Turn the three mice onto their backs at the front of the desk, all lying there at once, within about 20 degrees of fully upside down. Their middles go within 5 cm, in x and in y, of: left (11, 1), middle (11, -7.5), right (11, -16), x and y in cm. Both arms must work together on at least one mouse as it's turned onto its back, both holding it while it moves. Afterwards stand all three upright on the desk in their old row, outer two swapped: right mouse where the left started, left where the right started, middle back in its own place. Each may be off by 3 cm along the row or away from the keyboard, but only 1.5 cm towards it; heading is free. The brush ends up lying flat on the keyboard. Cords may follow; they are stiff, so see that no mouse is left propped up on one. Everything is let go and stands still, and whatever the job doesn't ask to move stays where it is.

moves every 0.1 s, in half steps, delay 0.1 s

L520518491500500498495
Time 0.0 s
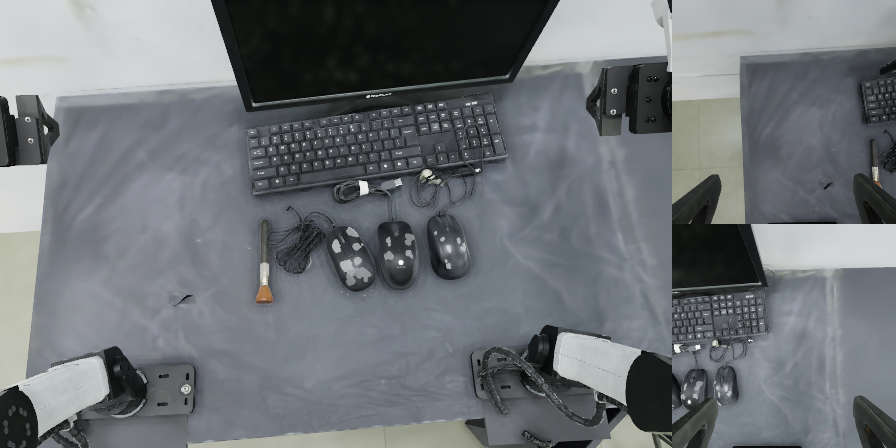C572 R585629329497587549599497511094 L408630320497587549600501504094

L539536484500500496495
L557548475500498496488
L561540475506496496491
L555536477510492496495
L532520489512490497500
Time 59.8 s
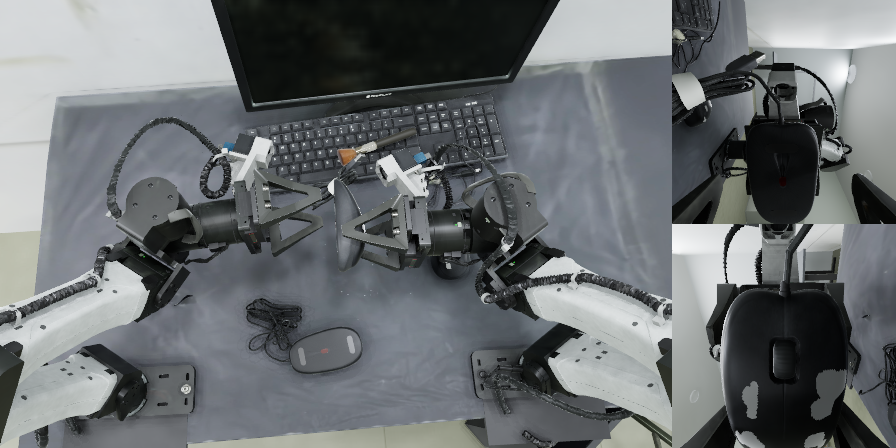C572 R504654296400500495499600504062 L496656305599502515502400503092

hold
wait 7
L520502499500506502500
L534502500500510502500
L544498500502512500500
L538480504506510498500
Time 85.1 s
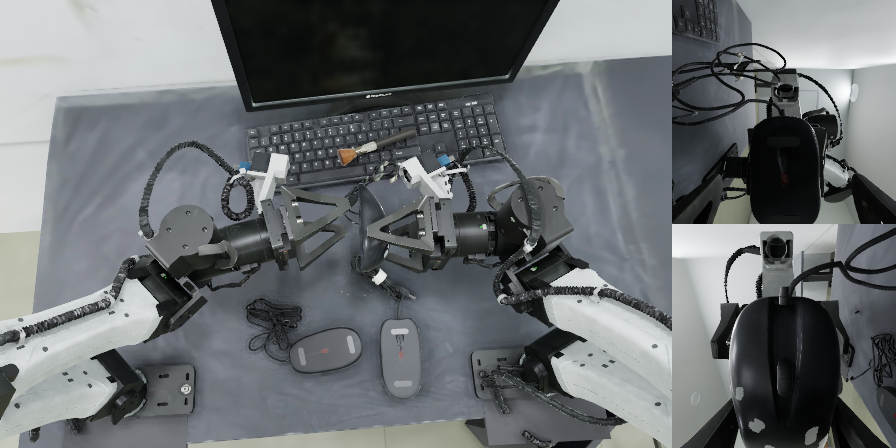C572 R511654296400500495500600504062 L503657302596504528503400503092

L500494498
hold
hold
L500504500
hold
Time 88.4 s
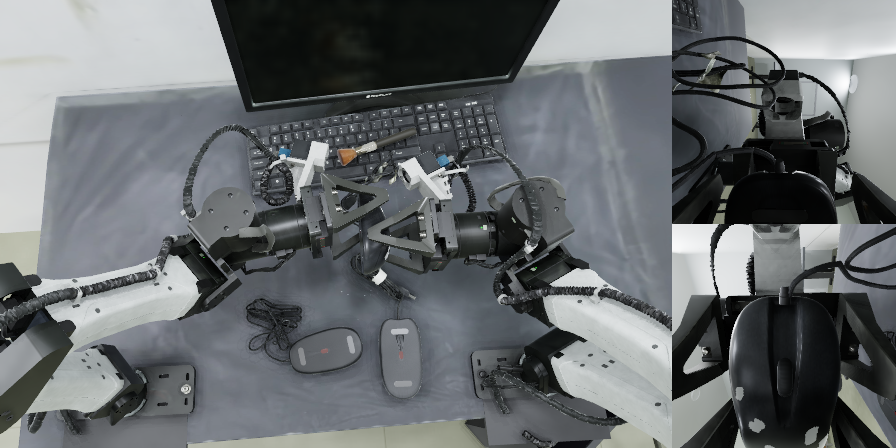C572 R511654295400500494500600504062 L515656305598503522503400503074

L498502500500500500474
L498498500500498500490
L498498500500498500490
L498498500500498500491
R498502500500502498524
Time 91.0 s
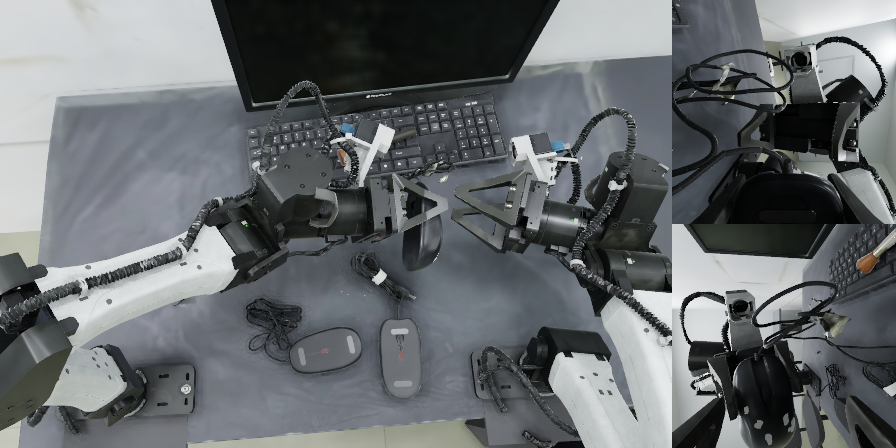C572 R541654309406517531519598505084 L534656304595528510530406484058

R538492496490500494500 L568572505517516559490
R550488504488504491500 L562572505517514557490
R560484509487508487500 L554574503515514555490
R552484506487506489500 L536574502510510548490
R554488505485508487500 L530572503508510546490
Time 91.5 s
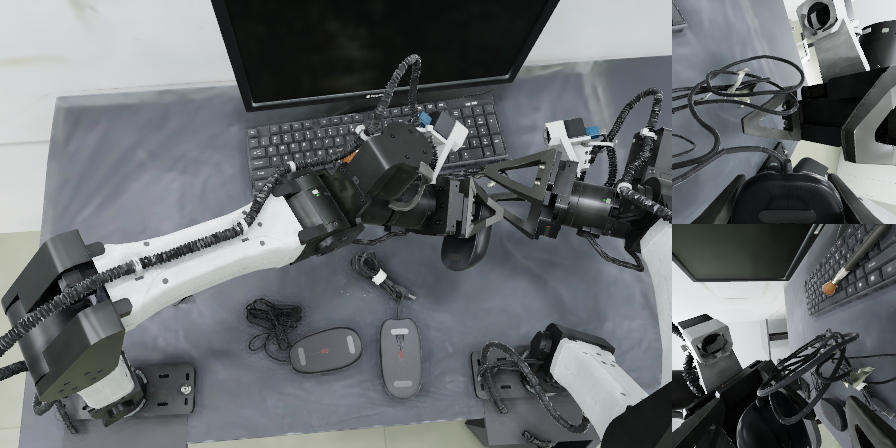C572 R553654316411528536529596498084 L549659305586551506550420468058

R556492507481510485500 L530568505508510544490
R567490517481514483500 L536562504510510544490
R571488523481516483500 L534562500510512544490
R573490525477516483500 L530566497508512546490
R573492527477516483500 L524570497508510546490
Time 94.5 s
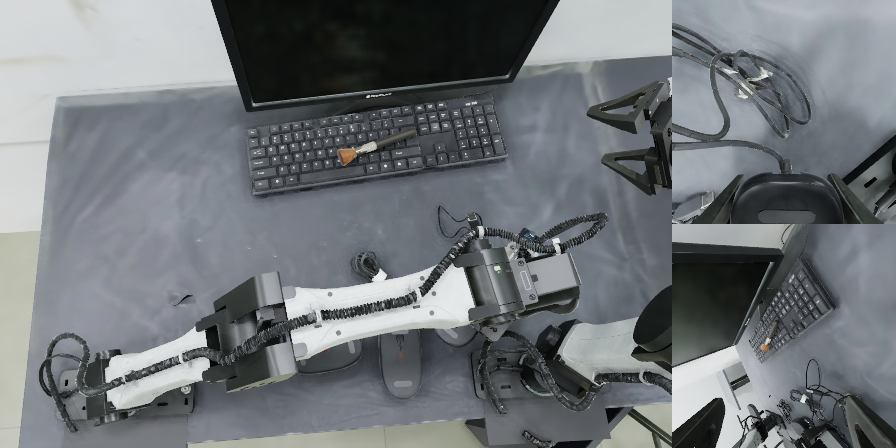C572 R588654331438564545554577465084 L551695284517598514575496434058

L466556508497494522490
L466558508497494522490
L466556508497494520490
L470548507499494518490
L474528507499494514490
L480516507498496510490
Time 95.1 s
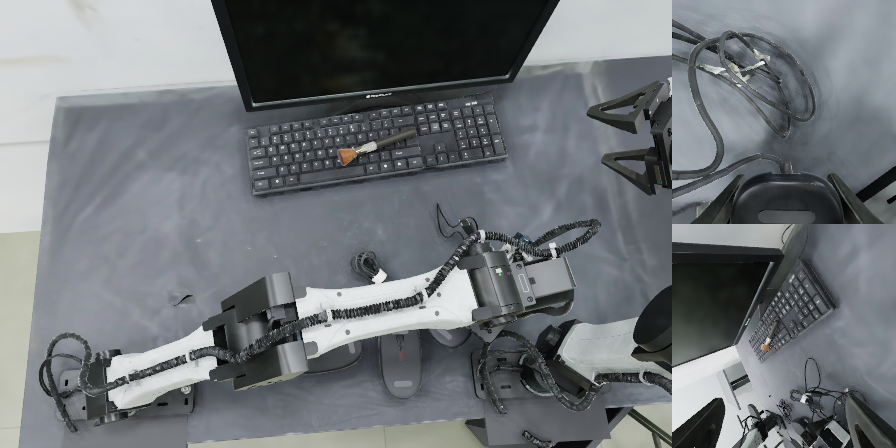C572 R588654331438564545554577465084 L549700284511598513576500435058

L486508505498496506490
L494502504
hold
hold
L504498498
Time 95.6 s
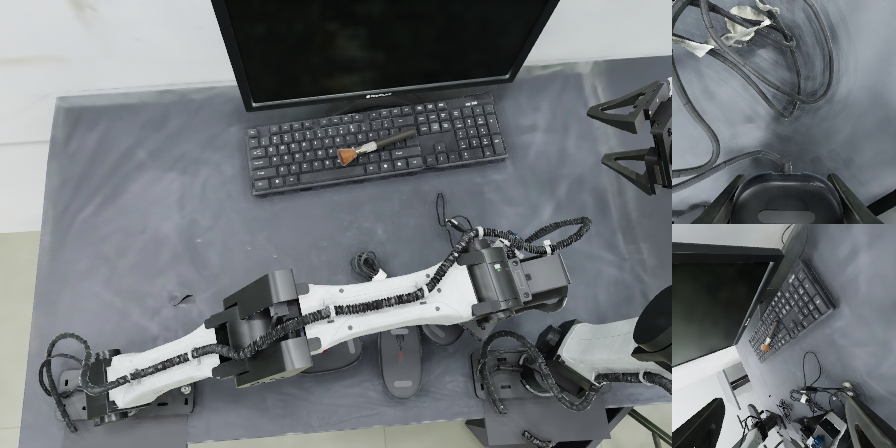C572 R588654331438564545554577465084 L546702285507599513577503436058

L504498498
L504496498
L504496498
L504496498
L504496498
L504496498
L504496498
L504496498
L504496498
L504496498
L504496498
L504496500
L504498500500500498519
L502498500500500498519
L500500498500500500514
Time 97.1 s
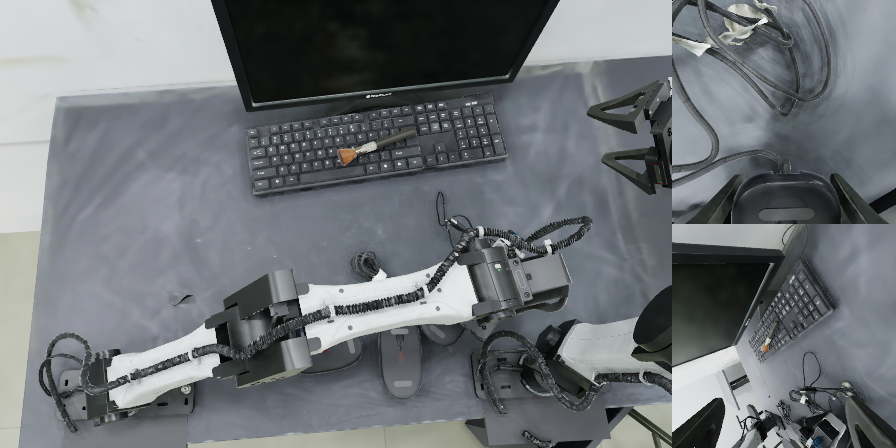C572 R588654331438564545554577466084 L547701285508599513577502436074

hold
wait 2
L500474500502500494500
L500448500504500490500
L498408500503490488500
L500366500503480484500
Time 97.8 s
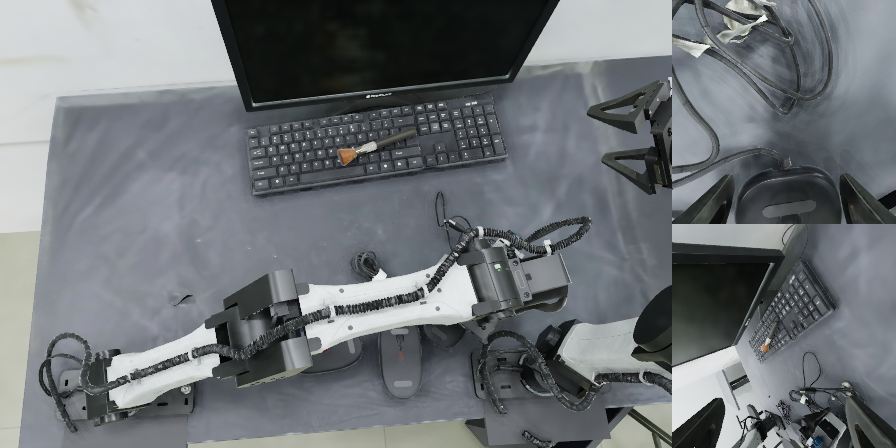C572 R588654331438564545554577466084 L547701285508599513578502437075

L485364485499468486500
L467384470494460490500
L440430451486454501500
L433460439482452503500
L433476433478450503506
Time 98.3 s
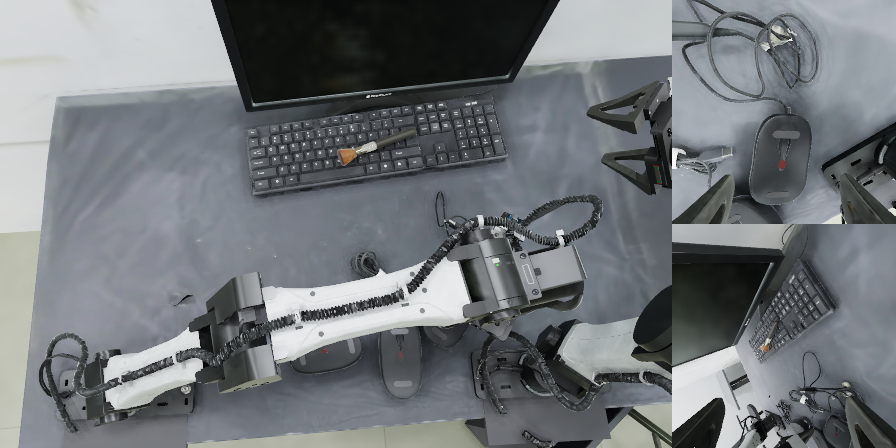C572 R588654331438564545554577466084 L543685281510599513590496457075

L439476433476450499506
L449470434478448495505
L455466434478448491500
L463482436481454489500
L469496439485462487500
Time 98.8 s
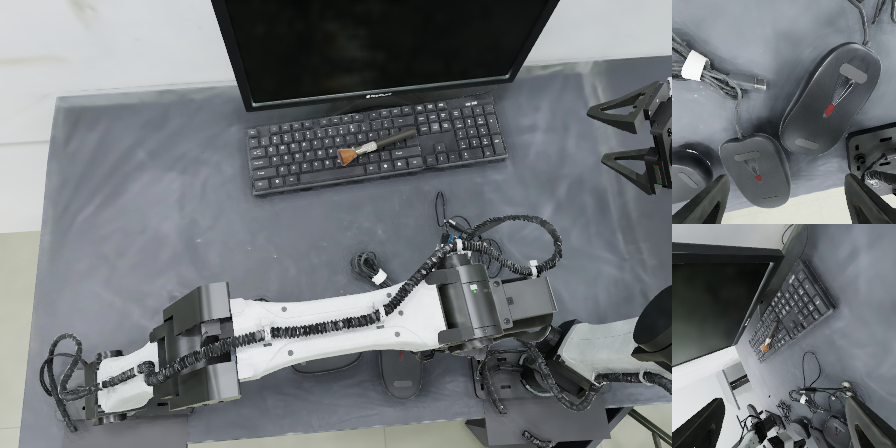C572 R588654331438564545554577466084 L529685270502600504599499486082

L478506447487470487500
L488504457489474484500
L501494468493482484500
L503490474495486484500
L503490476495492486500
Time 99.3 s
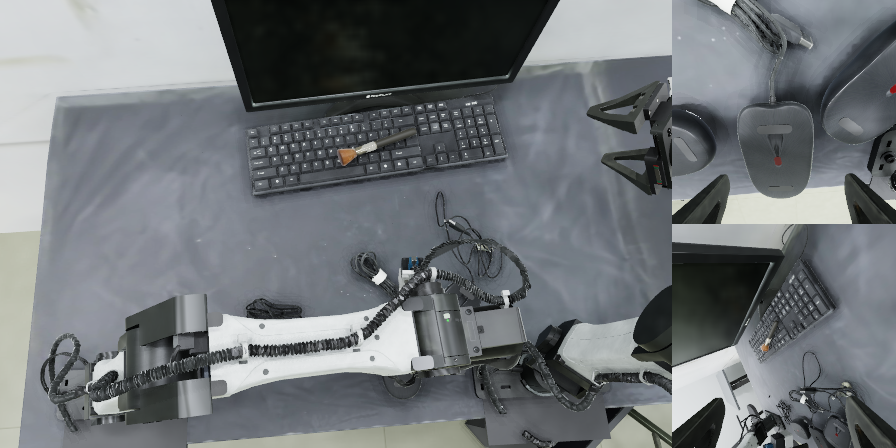C572 R588654331438564545554577466084 L524690264502600501600498502082

L499494476495494488500
L499494478495496488500
L499492478495496488500
L497490476495496488500
L499490476495496488500
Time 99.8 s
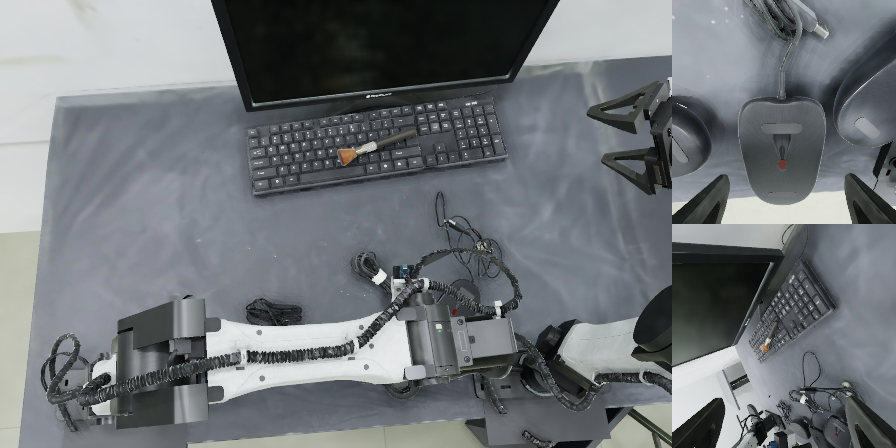C572 R588654331438564545554577466084 L523693262503600501600497506082

L499486480498498490500
L503482484498500490500
L503480486498500490500
L501480488498500490500
L501480488498502490500
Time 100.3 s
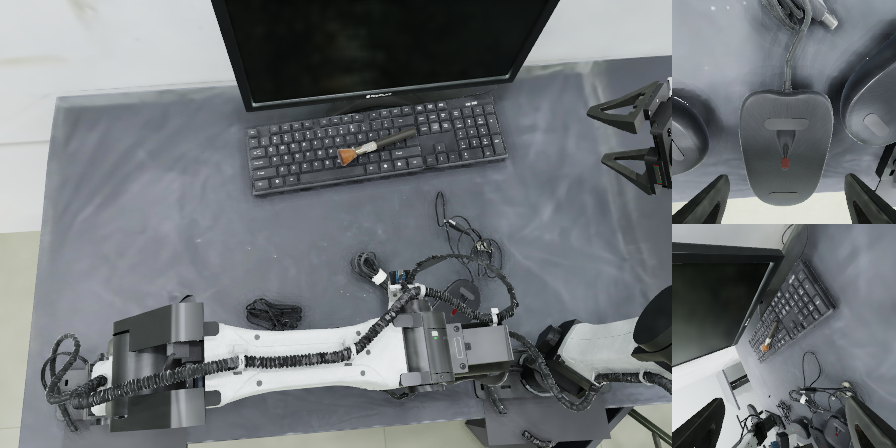C572 R588654331438564545554577466084 L523693261504600501600496507082

L499480488498502492500
L502482490498502492500
L504490492496502494500
L500500496
L500504498
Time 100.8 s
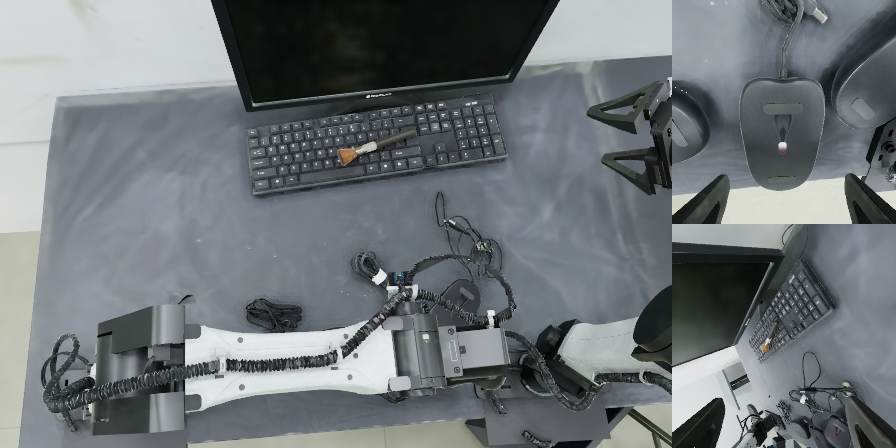C572 R588654331438564545554577466084 L523691259508600500599492507082

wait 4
L500512498500500504500
L500520492500502506500
L500534492500502510500
L500546492501502512500
L500554494501502516500
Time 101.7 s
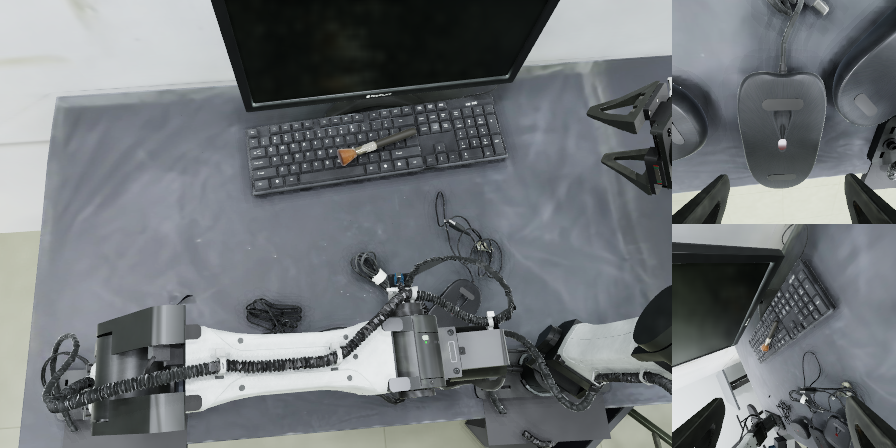C572 R588654331438564545554577466084 L523691258507600499600493506082

L500550496501502514500
L500546498501502512500
L504536498500502510500
L504538498500502510500
L504542498501502512500
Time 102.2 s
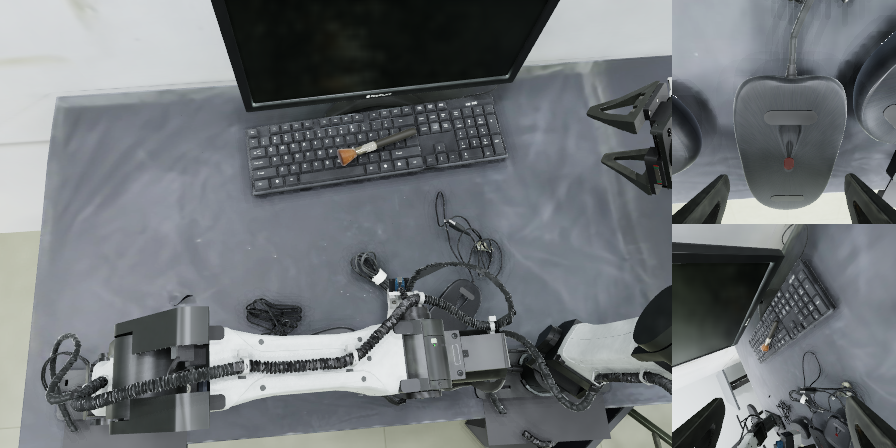C572 R588654331438564545554577466084 L522697258502600499600498506082

L504538498500502510500
L506534498500502508500
L508526498500502506500
L508522498
L508520498
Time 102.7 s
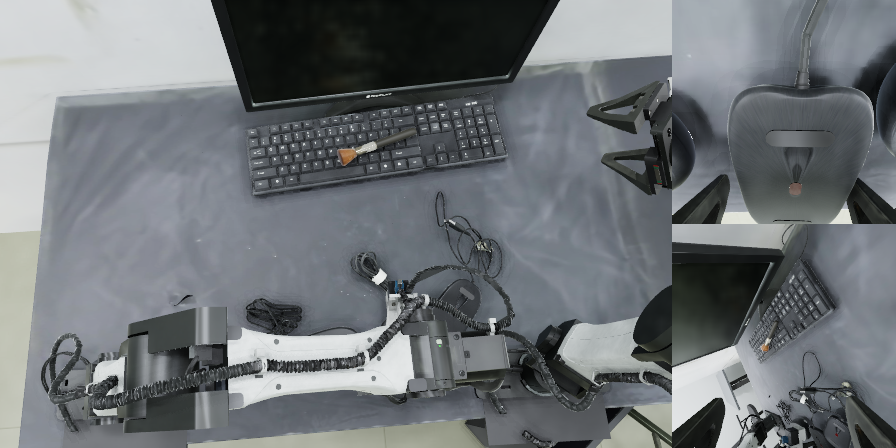C572 R588654331438564545554577466084 L521700258499600498600501506082

L508518498
L508518498
L506514498
L502508498
hold
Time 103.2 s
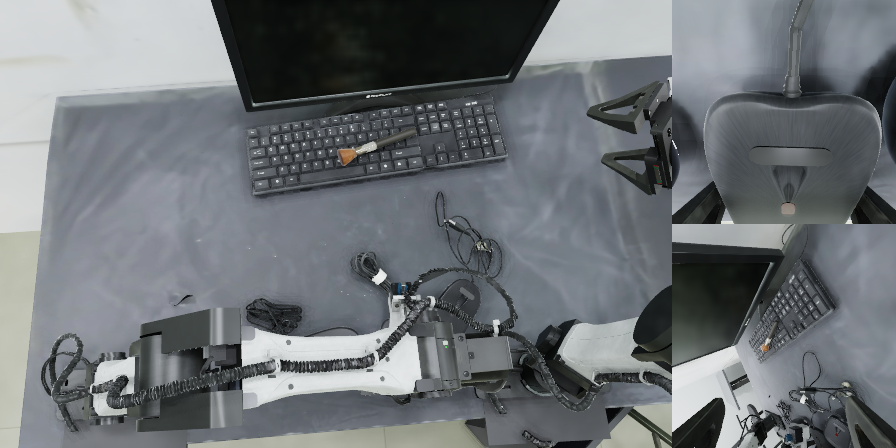C572 R588654331438564545554577466084 L523702258498600498600502506082

hold
hold
hold
L496500500500500502466
L496500500500500502466
L496500502500500502481
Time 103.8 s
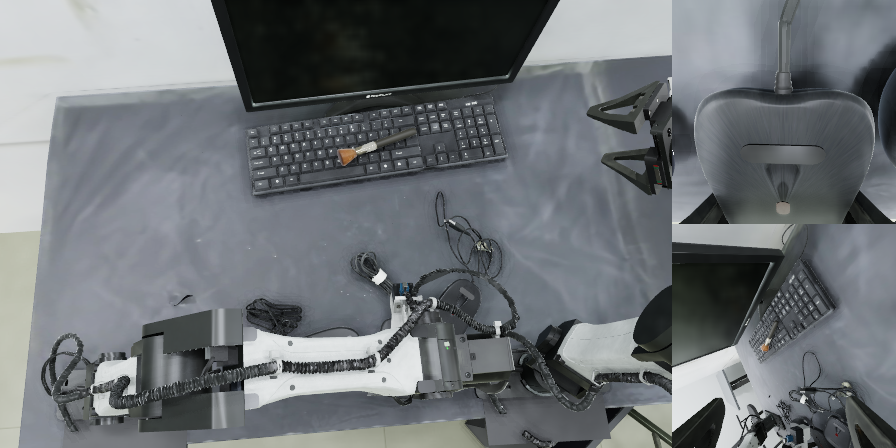C572 R588654331438564545554577466084 L523702258498600498600502505061

L496500500500500502487
L496500500500500502487
L496500500500500502487
L498470502502500494490
L498440502501500486490
L496412506503500472490
L494384510502500458490
L496394510502500458490
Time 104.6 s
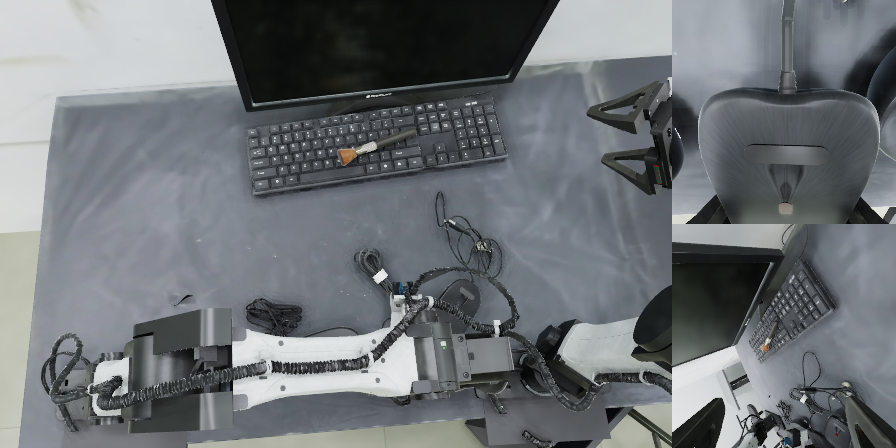C572 R588654331438564545554577466084 L521696257504600499600497505061

R472498491504496508500 L509400516502500450490
R445498483507490514500 L513410519501500446490
R447494484507490514500 L511432520500500456490
R435482485513486515500 L517428521500498454490
R427478483515486519500 L523430523500500452490
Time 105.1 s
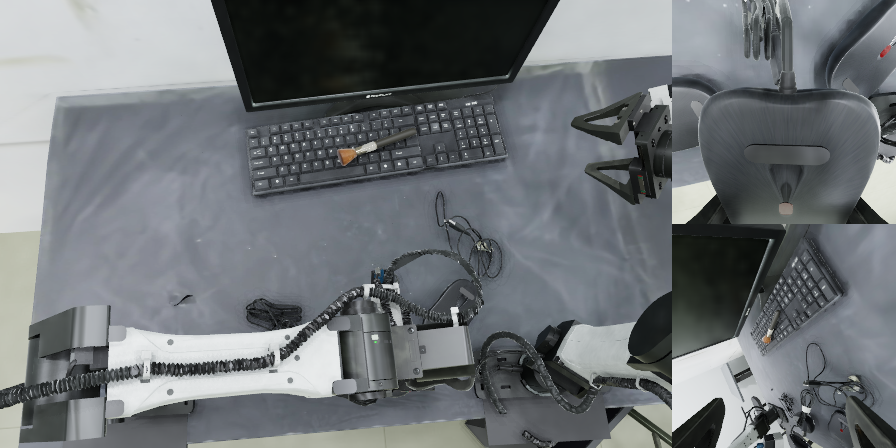C572 R582655328433561543551579467084 L519682259524597500597476504061

R411482474515482525500 L515432523500500450490
R429480483515486521500 L517438521500500456490
R429478485517488521500 L519438527500500452490
R425478485517488523500 L517442531500502450490
R411480478515484527500 L510446538501502446490
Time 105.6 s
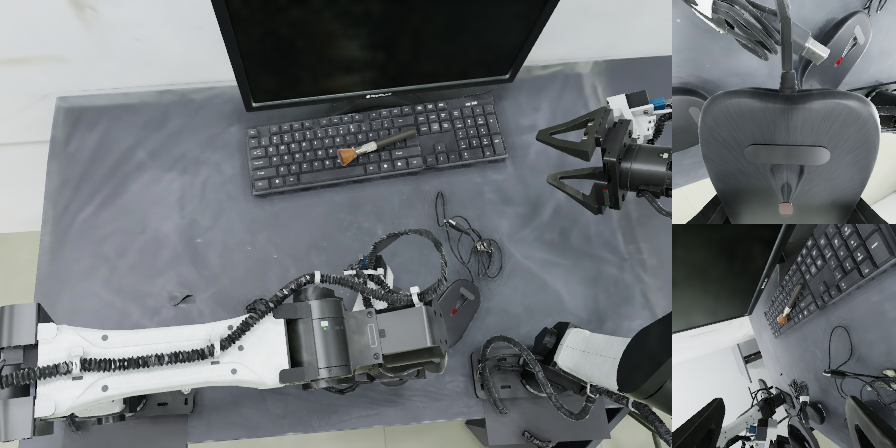C572 R567655323422550538545587477084 L517677262539592499592461504061

R433478487513488523500 L517444531502502452490
R435478489511490526506 L521438531504504448490
R429478487513490527506 L524436535503504444490
R415478480513486529500 L512440541503504440490
R413474482513484529500 L510430552505504432490
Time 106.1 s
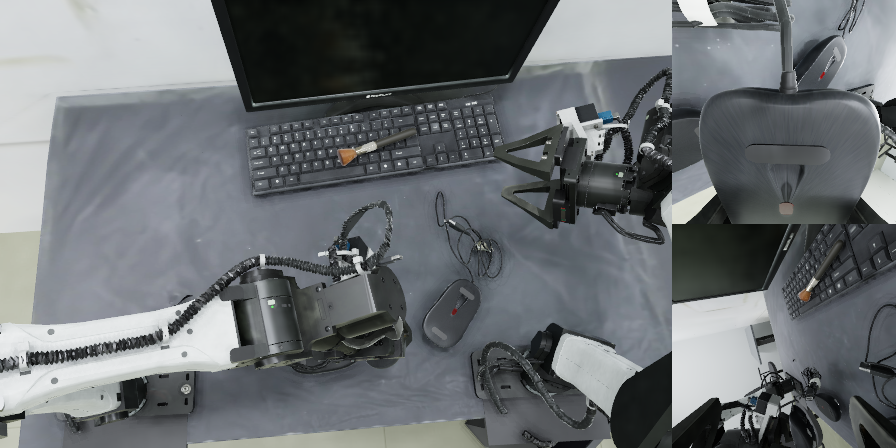C572 R551656316413538531535593485089 L514675269554584499584446506061

R417470490515486529500 L511418556506506424490
R426470493513488529500 L511410560508506418490
R432468497513490527500 L513404559510508413490
R438464501513490527500 L513398555512510411490
R438462503515490525500 L511392556516512411490
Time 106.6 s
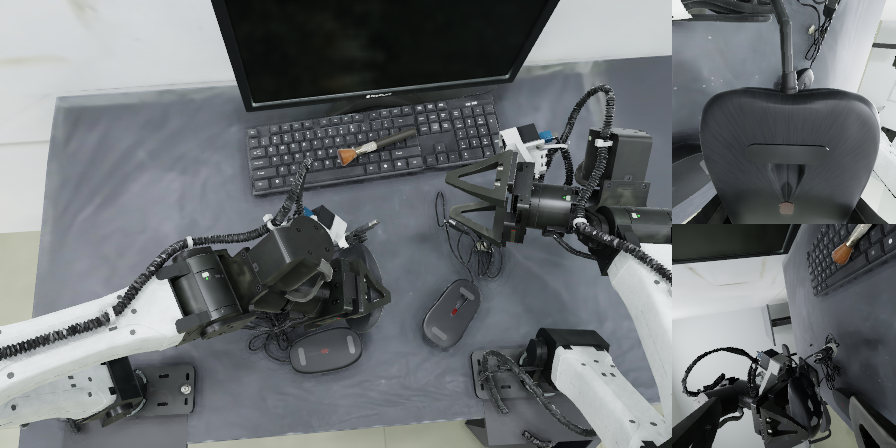C572 R536656311405524523522597491089 L510673280577564499564424512061

R436460499517490525500 L507386554518512409490
R438456499519490525500 L502380550522512409490
R458456506519496519500 L505388530521512425490
R465456514519502517500 L503392522521512433490
R467464516517504515500 L503404516519512441490
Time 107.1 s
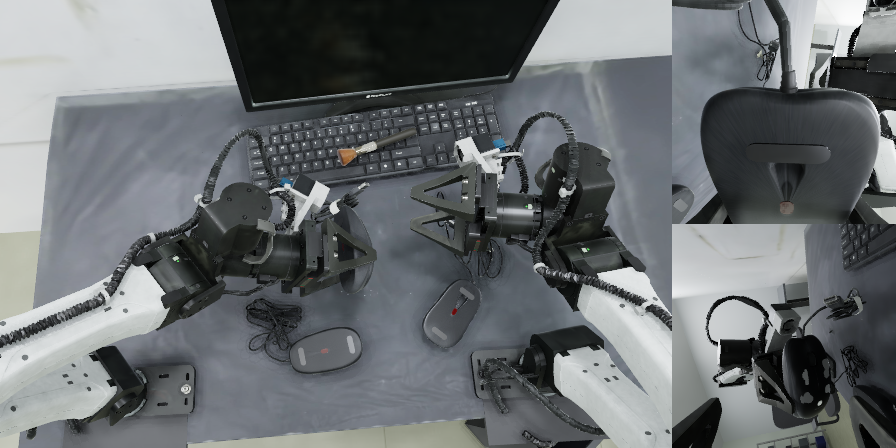C572 R525654307401511513511599496089 L510665290594534500534407510061

R462476510515502513500 L495422518518510447490
R468478511513504511500 L491432514516508453490
R479474515515506511500 L492432508516508459490
R483476517512508509505 L490434504518506463490
R483480515512508509505 L490438500518506467490
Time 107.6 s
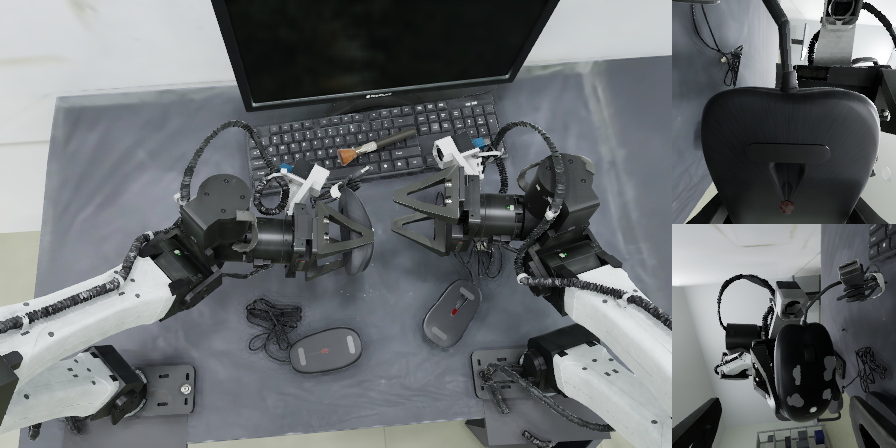C572 R519653305401506509506600499091 L510661295598519499519402510061

R483482513510506510500 L488444501517504469490
R482484511510506510500 L486450503515504471490
R483482513510506510500 L486452503515504471490
R487482513510506508500 L486454501515504473490
R491482514508508508500 L488454497515504477490
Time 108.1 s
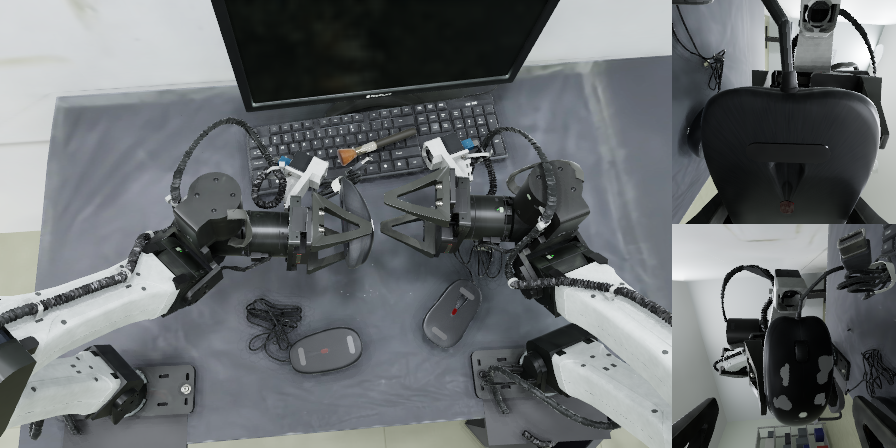C572 R516653304400503506503600501094 L510660297599512499512401509061

R497482516508510506500 L488454493515504479490
R497484514506508506500 L488458493515502481490
R497486514506508504500 L488460495515502481490
R497488514506508504500 L488460495515502481490
R499490512506508504500 L490460494515502483490
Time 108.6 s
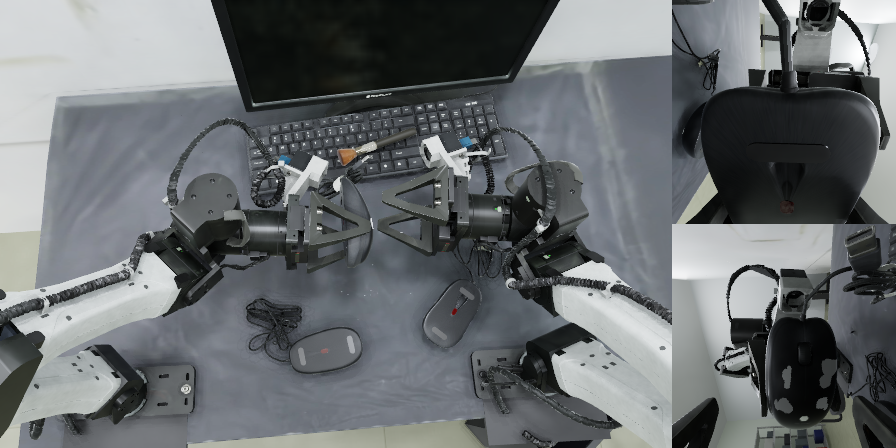C572 R515652305400501508502600502094 L509659296600510498510401509061

R498492510504506502500 L494462494515502485490
R500494506 L496464496515502487490
L496468498514500489490
L498474498510500492490
L498484498508500494490
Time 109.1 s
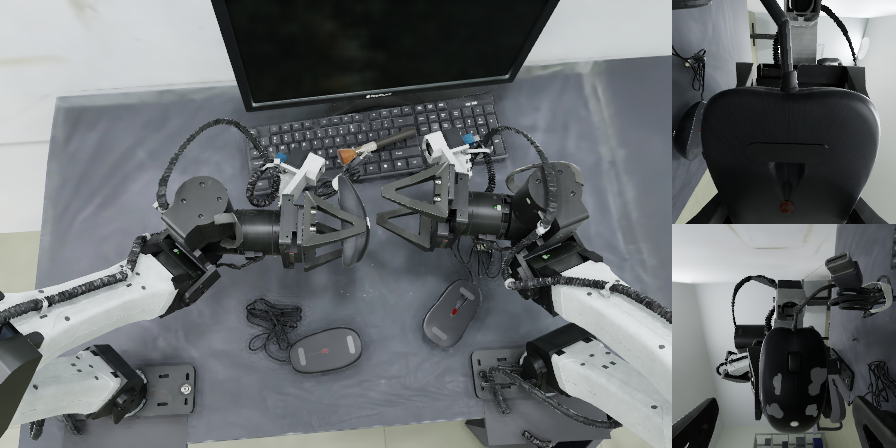C572 R515651306401500511501600504094 L509655296600504497504400504061

L500494500
hold
L500504502
L500504502
L500504502
L500504502
L500504502
L500504502
L500504502
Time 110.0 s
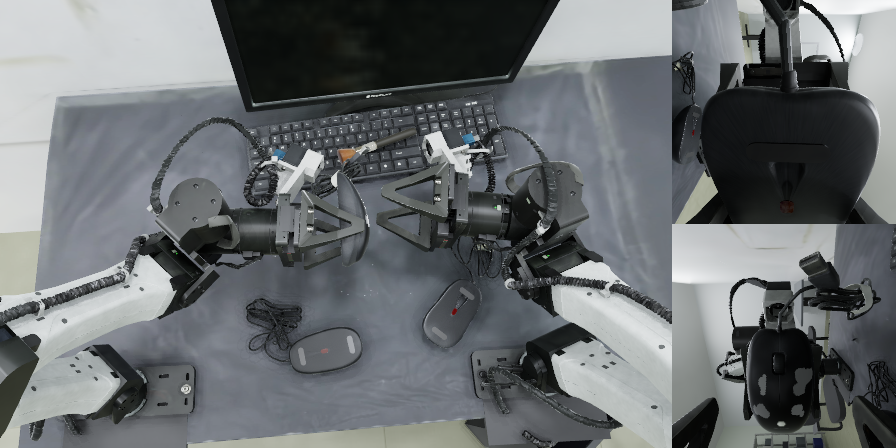C572 R515652306401501511501600503094 L508654296600502497502400502061

L500504500
L502504500
R500496500 L502504500
R500496500 L502504500
R500496500 L502504500
R500496500 L502504500
R500496500 L502504500
L502504500
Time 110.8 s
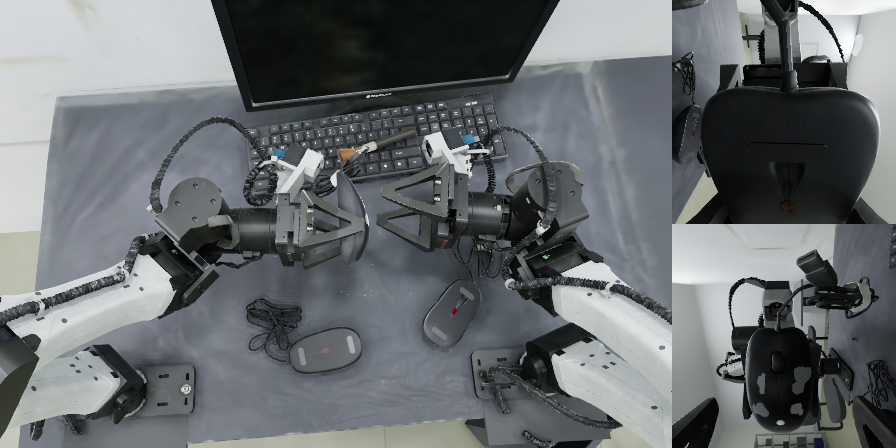C572 R515652306401501511501600503094 L508654296600502497502400502061

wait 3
R482496501502492500500
R468496499504486498500
R458498500504482496500
R468506499502486496500
R474512497498488494500
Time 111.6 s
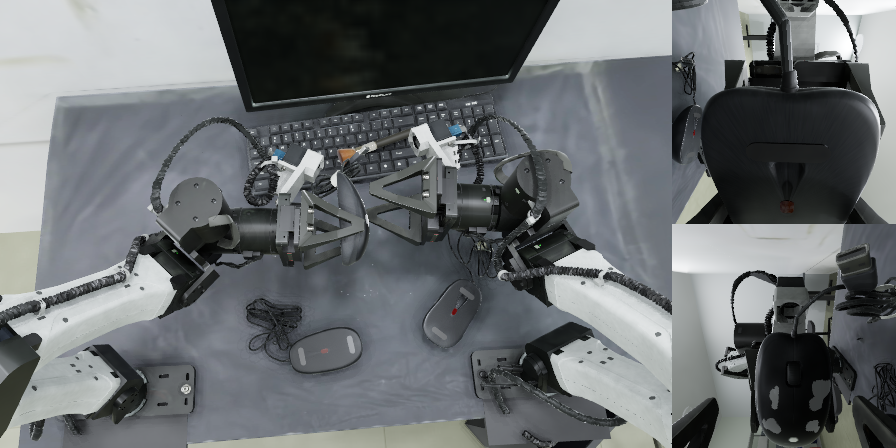C572 R510649307400500505501600508094 L508654296600502497503400502061

R478516497496488494500
R478516497496488494500
R478516497496488494500
R480516493496488494500
R478516493496486494500
